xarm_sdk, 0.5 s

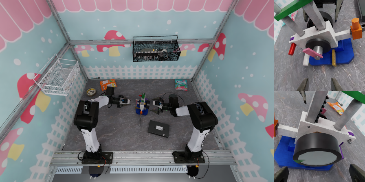R 374 -88 71, 34 88 -33, 89 -19 41, 92. L 384 104 93, 13 -89 -44, -88 10 -47, 33. Camera -125 46 876, 63 -1 -78, -1 -100 0
right.set_servo_cartesian([373.8, -87.6, 70.9, 129.3, -58.2, 123.9])
right.set_gripper_position(837)
left.set_servo_cartesian([384.3, 103.9, 93.5, -133.0, -50.1, -135.8])
left.set_gripper_position(302)

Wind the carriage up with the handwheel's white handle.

right.set_servo_cartesian([349.1, -100.5, 65.4, 153.1, -53.2, 98.5])
right.set_gripper_position(791)
left.set_servo_cartesian([427.0, 72.9, 71.8, -116.8, -37.8, -151.0])
left.set_gripper_position(327)
